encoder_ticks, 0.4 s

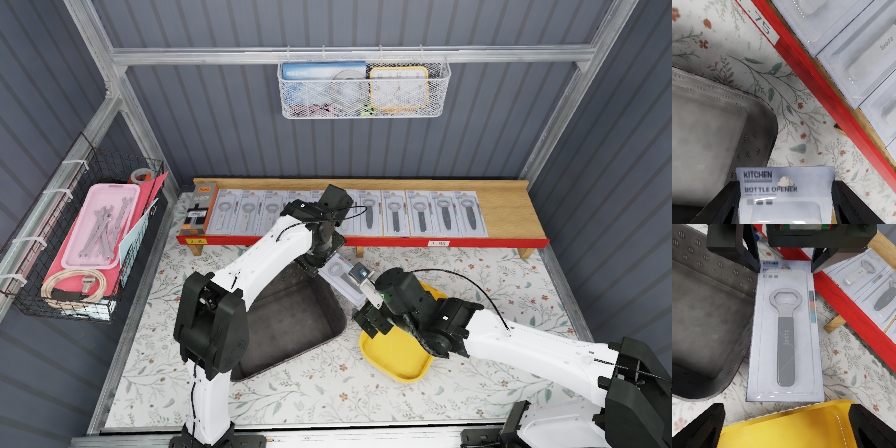R joints 52 79 52 -16 16 -6, 276 -25 164, 64 39 -67, 68 -69 25, 88. L joints -33 114 102 -62 -12 -77, 394 86 147, 34 0 -94, 68 -69 24, 67. Camera -107 54 902, 62 -1 -78, -2 -100 -1
2640,2947,2637,1865,2227,1975,88,1673,3342,3210,1343,1916,1170,67

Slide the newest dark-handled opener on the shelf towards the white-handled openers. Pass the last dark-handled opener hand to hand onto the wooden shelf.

2620,3028,2658,1924,2203,1970,89,1673,3342,3210,1343,1916,1170,54
